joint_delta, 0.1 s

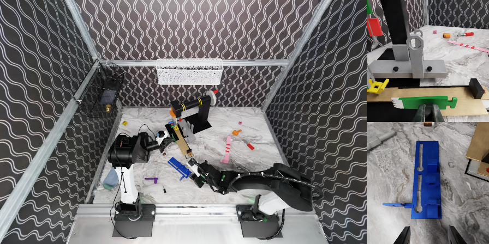R joints 63 88 32 10 8 11, 186 12 55, 44 56 -70, 76 -65 -4, 41. L joints -3 118 38 62 60 18, 389 141 82, 44 -88 -16, -90 -44 -3, 9. Camera -125 62 900, 63 0 -78, 0 -100 0

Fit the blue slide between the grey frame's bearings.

R490542504555490495499 L500500500500500500491
